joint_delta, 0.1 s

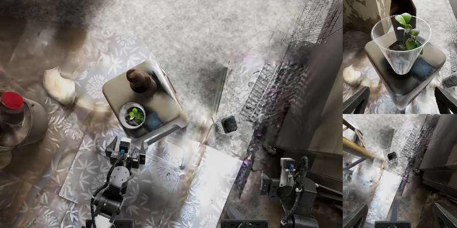R joints -12 78 99 -85 -5 -11, 276 -347 149, 45 -1 -89, -1 -100 0, 94. L joints -22 76 64 -19 -11 -6, 396 177 106, 85 -13 -50, -16 -99 -2, 94. Camera 433 17 1220, 6 1 -100, 0 -100 -1

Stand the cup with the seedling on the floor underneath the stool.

L497502494528489492500
